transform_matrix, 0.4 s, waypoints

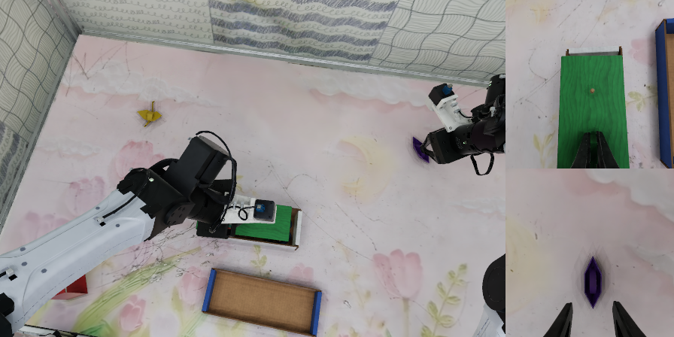R 529 -339 65, 29 18 -94, 50 -86 -1, 39. L 302 46 93, 9 -57 -82, -100 -2 -10, 7. Camera 150 12 767, 35 4 -94, 15 -99 1
right matrix: 0.814 0.502 0.292 0.529 0.470 -0.865 0.175 -0.339 0.341 -0.006 -0.940 0.065; gripper: 0.039
left matrix: -0.042 -0.995 0.090 0.302 -0.821 -0.017 -0.571 0.046 0.570 -0.097 -0.816 0.093; gripper: 0.007

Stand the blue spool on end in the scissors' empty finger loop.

right gripper: 0.040
left matrix: -0.074 -0.989 0.128 0.301 -0.889 0.007 -0.457 0.033 0.451 -0.148 -0.880 0.080; gripper: 0.002
